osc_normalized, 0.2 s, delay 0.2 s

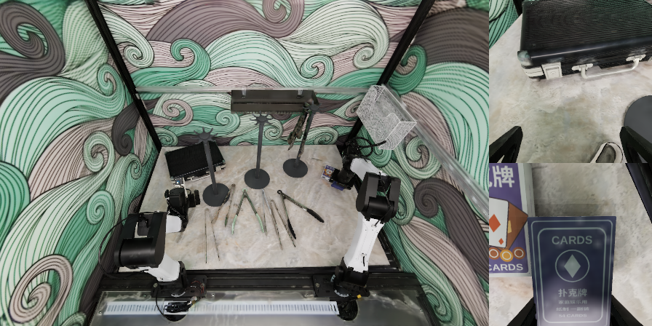R 449 -429 29, 19 -13 -97, -52 -86 1, 60. L 377 343 64, 85 16 -51, 18 -98 -1, 94. Camera -130 60 887, 65 0 -76, 0 -100 0

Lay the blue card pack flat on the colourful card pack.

[0.123, 0.055, 0.002, -0.009, -0.024, 0.037, -0.04, 0.000, 0.000, 0.000, 0.000, 0.000, 0.000, -1.00]
